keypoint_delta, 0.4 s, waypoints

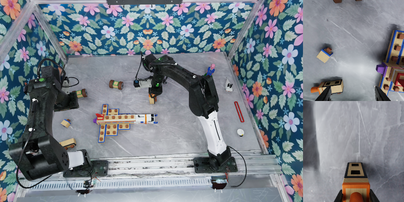R 12 793 522, -19 98 -3, -2 3 100, 31. L -368 697 385, -5 97 22, 98 1 18, 53. Camera 877, 1 86 51, 100 -1 0

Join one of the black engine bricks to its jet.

R494502499488499530489497469 L503506491499504478507504480
